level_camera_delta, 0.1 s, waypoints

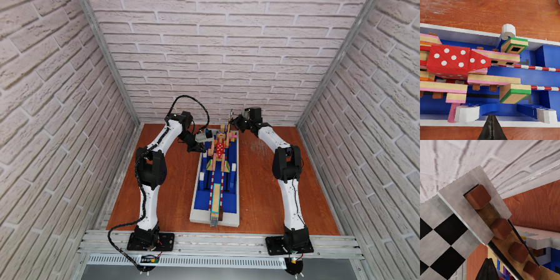R 132 739 739, -70 44 57, 51 86 -2, 0. L -25 723 510, 65 75 -14, -4 -15 -99, 0. Camera 890, 1 78 63, 100 -1 0

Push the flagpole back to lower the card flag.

R502516514499502498500 L500501500500499501500
